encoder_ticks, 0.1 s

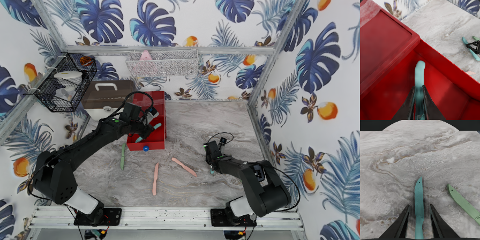R joints 20 84 28 -5 27 38, 300 -275 26, 57 -27 -77, -42 -91 1, 39. L joints -26 91 73 -32 12 14, 370 82 187, 47 -46 -75, -70 -71 0, 16. Camera -120 -64 872, 63 0 -78, 0 -100 0
2278,2999,2371,1996,2353,2476,39,1753,3086,2877,1687,2186,2204,16

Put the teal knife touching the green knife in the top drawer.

2263,3040,2366,2071,2344,2447,38,1753,3082,2843,1719,2186,2204,0
